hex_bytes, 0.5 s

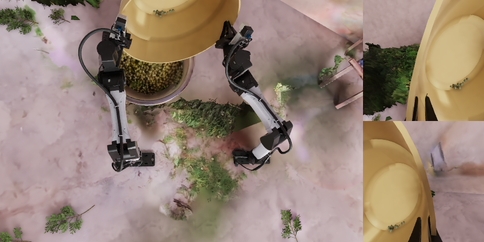R 268 856 518, -10 -5 99, 93 35 12, 7. L -136 838 502, 16 5 99, 96 25 -16, 7. Camera 1283, 10 98 15, 99 -10 0

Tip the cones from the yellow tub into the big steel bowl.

5D365B9EE9769CF815FFF6275EF8159509DC885FFF
